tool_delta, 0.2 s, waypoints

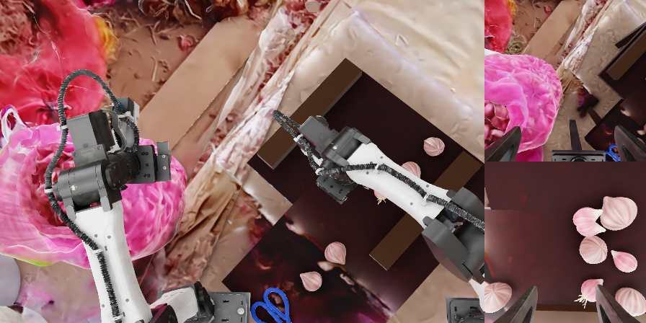R -3 1196 271, -2 100 1, 66 0 75, 58. L -368 957 278, 1 91 42, 100 0 -2, 94. Camera 1280, -18 95 26, 98 19 0

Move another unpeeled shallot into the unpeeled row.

R505516509500496498500 L500500500
